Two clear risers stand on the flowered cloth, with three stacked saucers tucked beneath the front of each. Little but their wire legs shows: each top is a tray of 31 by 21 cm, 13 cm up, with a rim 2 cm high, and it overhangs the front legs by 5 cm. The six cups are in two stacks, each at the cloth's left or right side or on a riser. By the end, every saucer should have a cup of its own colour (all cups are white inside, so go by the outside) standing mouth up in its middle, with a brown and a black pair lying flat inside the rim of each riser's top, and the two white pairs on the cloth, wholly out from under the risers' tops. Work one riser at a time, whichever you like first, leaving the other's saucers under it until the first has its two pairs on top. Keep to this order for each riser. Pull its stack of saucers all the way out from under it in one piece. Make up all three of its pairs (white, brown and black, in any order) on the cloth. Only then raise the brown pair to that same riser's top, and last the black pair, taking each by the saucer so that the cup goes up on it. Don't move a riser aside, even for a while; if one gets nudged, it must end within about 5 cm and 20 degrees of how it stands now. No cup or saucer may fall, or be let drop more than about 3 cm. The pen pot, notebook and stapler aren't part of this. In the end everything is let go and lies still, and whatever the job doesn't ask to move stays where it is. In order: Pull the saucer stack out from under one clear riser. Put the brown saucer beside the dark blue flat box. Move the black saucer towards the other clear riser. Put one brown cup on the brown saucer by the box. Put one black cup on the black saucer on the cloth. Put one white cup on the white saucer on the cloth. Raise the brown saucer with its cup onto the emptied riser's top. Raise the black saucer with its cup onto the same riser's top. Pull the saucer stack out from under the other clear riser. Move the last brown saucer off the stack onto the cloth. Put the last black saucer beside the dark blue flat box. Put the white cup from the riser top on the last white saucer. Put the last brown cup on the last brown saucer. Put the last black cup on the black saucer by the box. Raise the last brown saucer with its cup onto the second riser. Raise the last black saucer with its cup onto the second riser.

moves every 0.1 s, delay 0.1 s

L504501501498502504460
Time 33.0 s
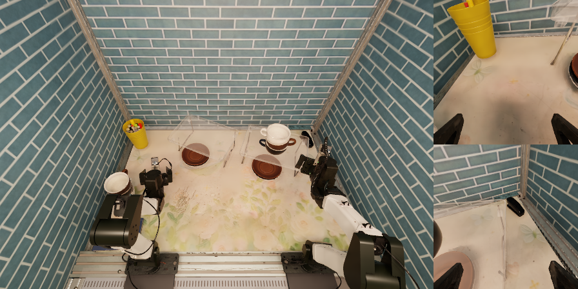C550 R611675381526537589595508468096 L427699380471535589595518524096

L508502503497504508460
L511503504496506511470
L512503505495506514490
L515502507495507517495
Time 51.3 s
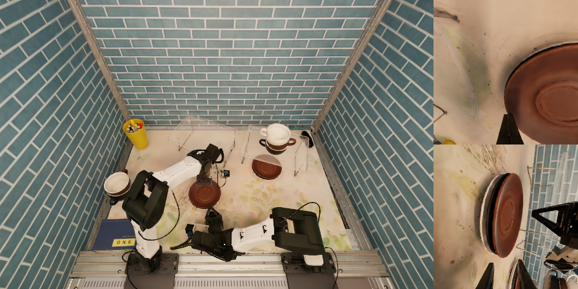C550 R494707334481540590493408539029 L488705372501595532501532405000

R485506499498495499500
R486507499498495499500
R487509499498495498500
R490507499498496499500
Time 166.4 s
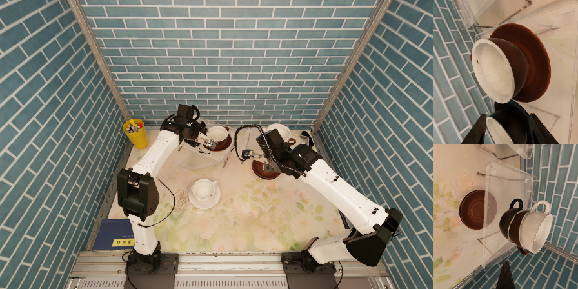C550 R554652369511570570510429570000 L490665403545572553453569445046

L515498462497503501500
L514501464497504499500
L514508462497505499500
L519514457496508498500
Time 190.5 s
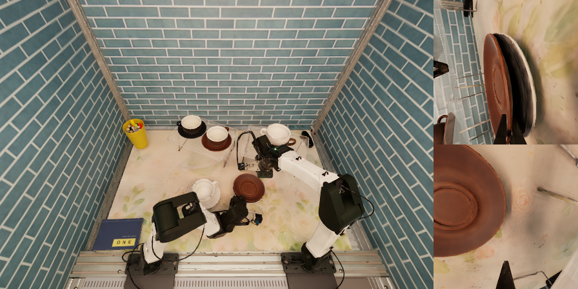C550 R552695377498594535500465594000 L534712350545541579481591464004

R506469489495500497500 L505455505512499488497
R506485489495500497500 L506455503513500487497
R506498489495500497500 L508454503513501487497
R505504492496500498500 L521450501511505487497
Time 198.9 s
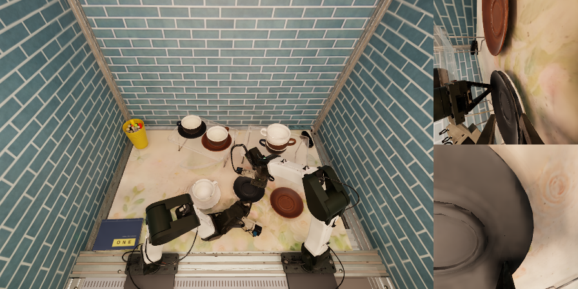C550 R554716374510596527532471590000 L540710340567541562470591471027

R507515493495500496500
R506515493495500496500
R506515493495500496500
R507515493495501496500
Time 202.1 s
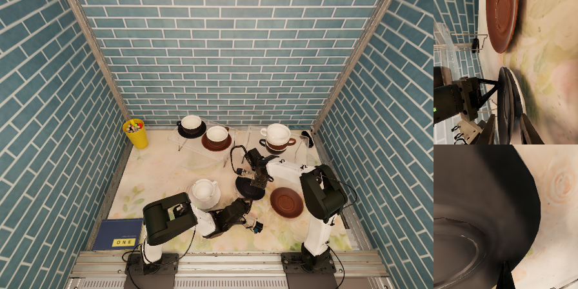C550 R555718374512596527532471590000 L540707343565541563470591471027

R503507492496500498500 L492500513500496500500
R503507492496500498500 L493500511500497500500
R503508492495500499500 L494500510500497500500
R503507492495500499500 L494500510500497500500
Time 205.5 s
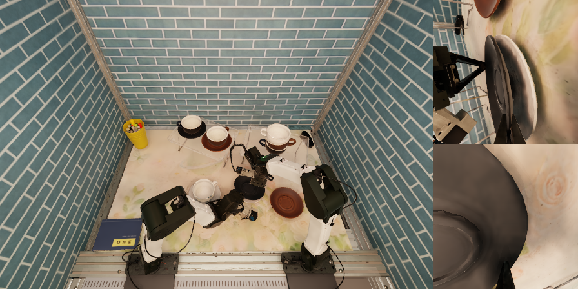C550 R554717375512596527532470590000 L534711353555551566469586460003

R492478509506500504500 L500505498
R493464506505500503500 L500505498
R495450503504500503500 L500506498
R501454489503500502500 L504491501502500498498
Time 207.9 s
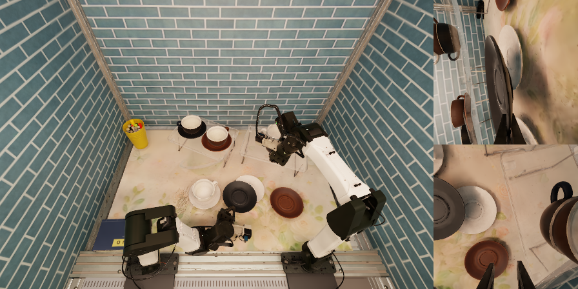C550 R560663374484593532556482581028 L521703333547534581482594471003

R495467513500506515500 L472471493503486497498
R495467514501505515500 L470473497503486497498
R497469519503505515500 L465471504503483497498
R498471525504504515500 L461470509502481497498
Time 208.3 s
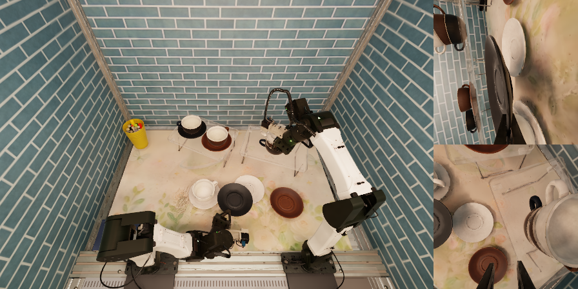C550 R561649380474588538564486576028 L514697328541534585485594470003

R498479524503503514500 L463471512502482497497
R500489531501502514500 L460469515503480497497
R501497536498501515500 L458468518504479497498
R501500536498501515500 L461467519505479497498
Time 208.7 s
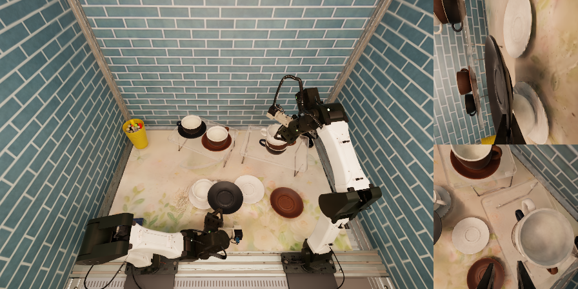C550 R562643388466584543568490573028 L505694329532536588488593466003

R497513525497500510500 L457466519506478497497
R491521510497498506500 L454468518507477497498
R489521506499498504500 L454469517507478497498
R490509506502498504500 L450471515508477497498
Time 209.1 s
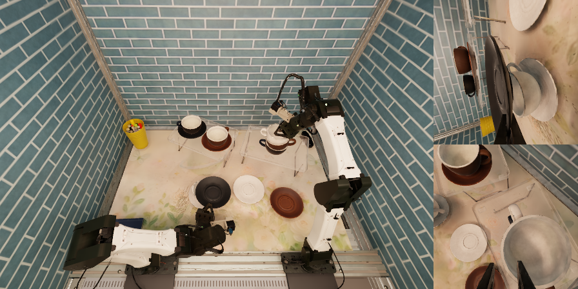C550 R565652395462585537570500572028 L492691333515537592494593464003

R490492506506499504500 L449473512508477497498
R490483505508499504500 L452474510508478497498
R491484503507499504500 L450478509509477498498
R491486502506499503500 L448480508510477499498
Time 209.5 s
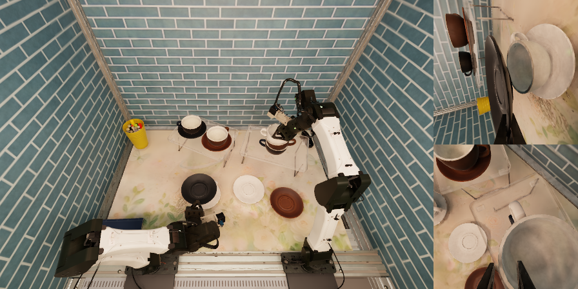C550 R565653396462584538570499572028 L480690335500537593501593463003

R491488501505499503500 L457480507510481499498
R492491500504499503500 L455483505510480499498
R495495500502499502500 L452489504510478499498
R498498501 L457490503510481501498
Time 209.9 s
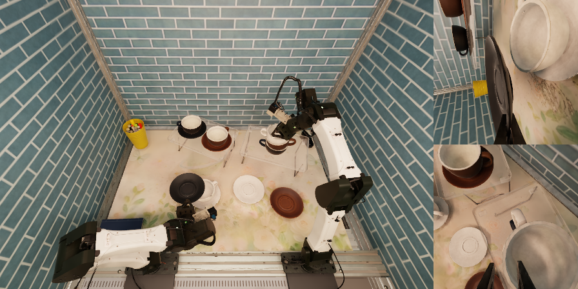C550 R562650396459581541569498572028 L470691337485538591510593463003

L456497502511480502498
L456504501511480502498
L462502502511482502498
L467506502510484503498
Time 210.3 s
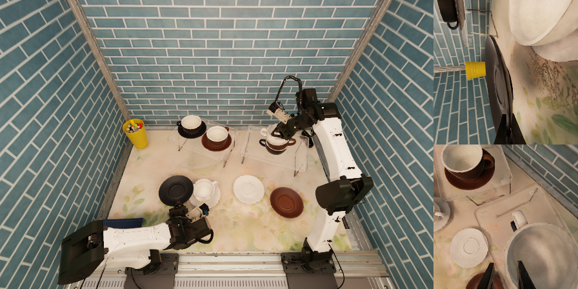C550 R562649396459581541569498572028 L459698336469539587517592465003

R501502501 L473510502511486502498
R501503501 L477510502511488503498
R501504501 L481513502510491505498
R501504501 L487514503510493505498
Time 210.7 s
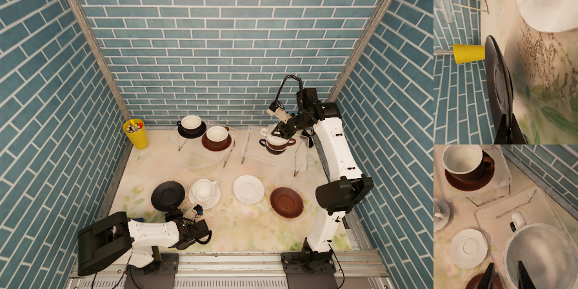C550 R562649396459581542569498572028 L453706335460539583519592466003

R501505501 L486513502506495505498
R501505500 L484509500502497505498
R501504500 L486503501501498503498
R501503499 L490502502500499503498
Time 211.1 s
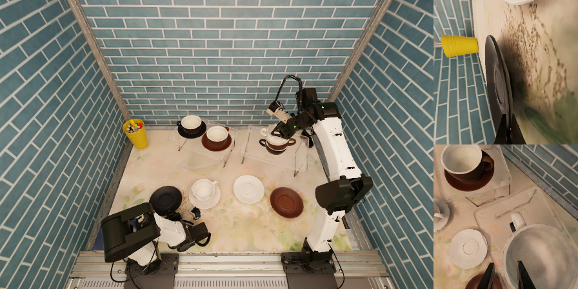C550 R562649396459581542569498572028 L449715334455540580520592466003

R501502499 L493497503501500504498
L493494502501500506498
L493499498498500505498
L493503496495500503498
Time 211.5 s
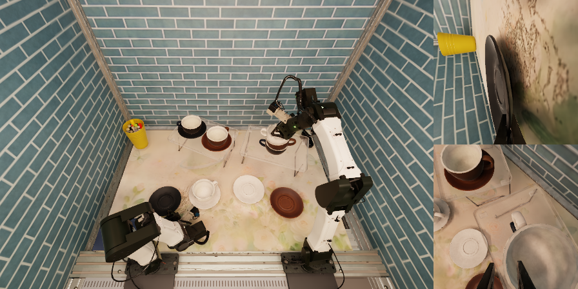C550 R562649396459581541569498572028 L449716335455540580522592466003

L494505495496500502520
L496507494496500502520
L496508494497500502515
L496506495498500504500
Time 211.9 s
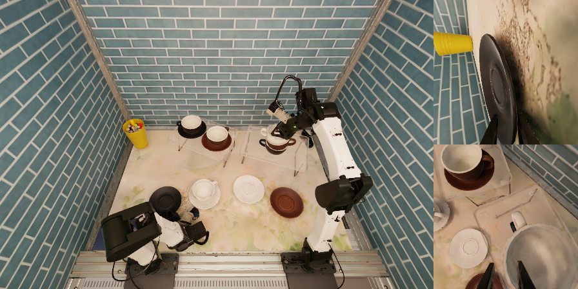C550 R562650396459581541569498572028 L448718334455542579524591465021

L494502495499499504500
L491502494497498503500
L495496489497496503500
L499491483496496503500
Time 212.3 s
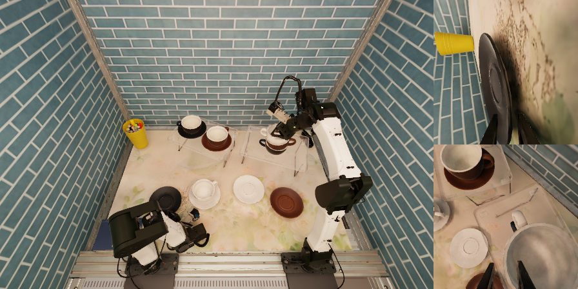C550 R562650396459581541569499572028 L448718334455540580523591467022

L502488479496497505500
L498485477498496506500
L495484478498497509500
L496482480499498510500
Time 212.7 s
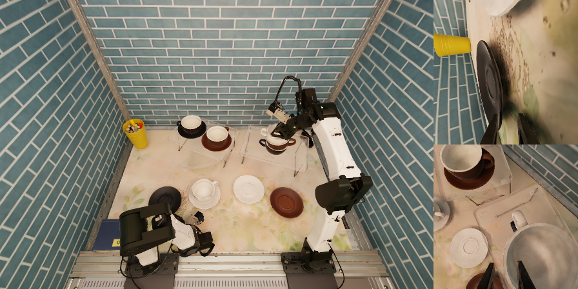C550 R562650396459581541569499572028 L455717328457543579525590464022

L501481488499503510506
L504480496500508510506
L506480502500511510500
L510480506500515509500
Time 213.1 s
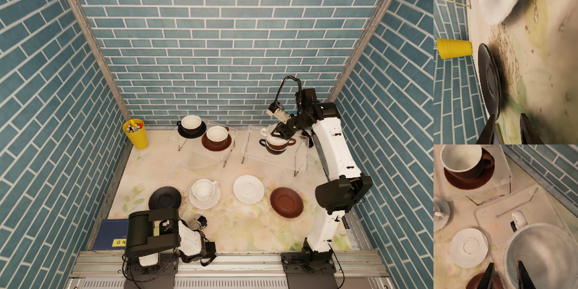C550 R562650396459581541569499572028 L458716326460544581524590463027

L518478505501520510500
L524476504501525510500
L530476500502527510500
L531477498503528510500
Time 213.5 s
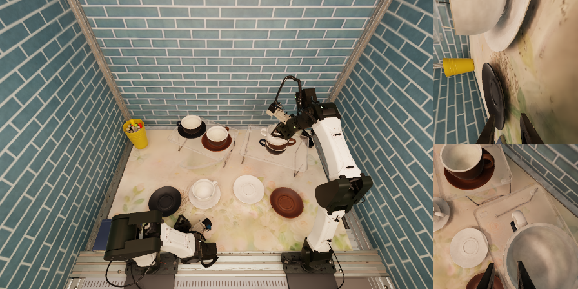C550 R562650396459581541569499572028 L466712326476546586518589458027

L532479495503528510500
L531480494503528510500
L532480492504527509500
L533481490504527508500
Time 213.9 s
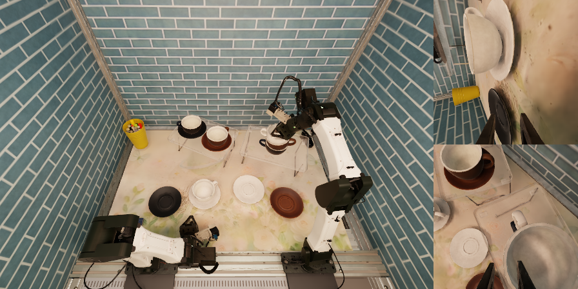C550 R562650396459581541569499573028 L479707323503546589503589454027

L521486493504519509500
L519488493503518508500
L518490493502517507500
L519490491501517506500
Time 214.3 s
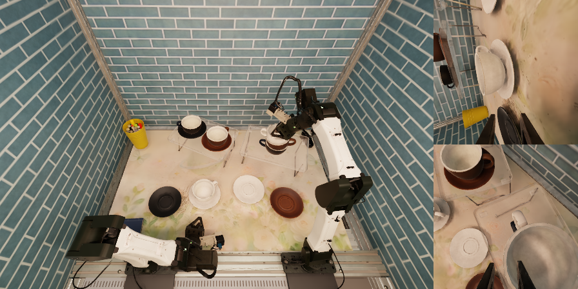C550 R562650396459581541569499573028 L487704320520545587492589455027

L513492493501513505500
L511494494501511505500
L509495495501510504500
L508495495501510504500
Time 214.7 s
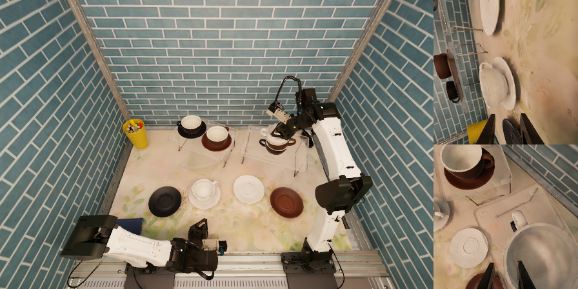C550 R562650396459581541569499573028 L491702318529546584486589456027

L508495495501509503500
L507495495501508503500
L507496496501508503500
L506496496501508503500
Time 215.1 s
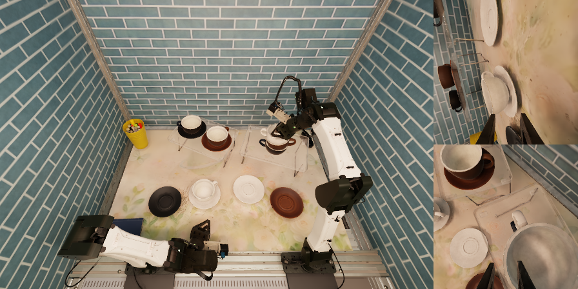C550 R562650396459581541569499573028 L494701316535546581482589457027

L505496497501506502500
L502497498501504502500
L500497499501503502500
L499498500502502502500
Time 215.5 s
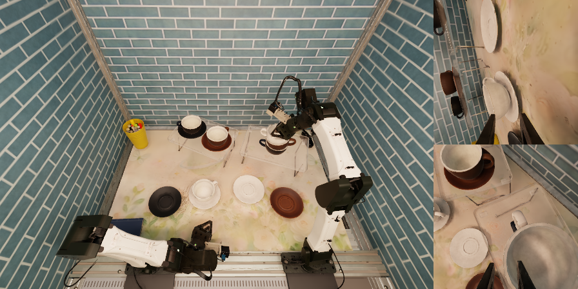C550 R562650396459581541569499573028 L496701315539547579480588458027

L498497500
L498498500
L498498501
L497499501
